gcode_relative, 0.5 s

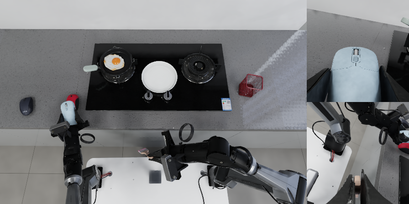R 56 10 235, 0 84 -55, 90 24 36, 5. L 252 373 94, 93 29 -21, 30 -95 1, 55. Camera -3 4 893, 36 0 -93, -1 -100 -1

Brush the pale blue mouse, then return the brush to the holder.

T1 G91 G1 X0.0 Y0.0 Z0.0 A0.0 B0.0 C0.0 S0.0
T2 G91 G1 X11.8 Y-66.9 Z0.3 A0.0 B0.1 C-16.6 S14.5
